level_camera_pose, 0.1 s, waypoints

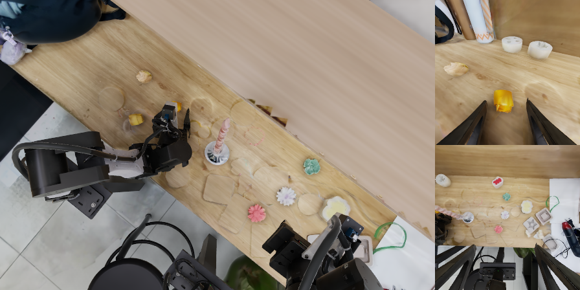R 164 554 -103, 29 88 38, 80 -1 -60, 92. L -123 849 226, 17 36 92, 98 -1 -18, 61. Camera 868, 0 99 14, 100 0 0
R541638224529588538580499440092 L469712307517536592598499482061

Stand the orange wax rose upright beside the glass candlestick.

L468713308515536592599500484060
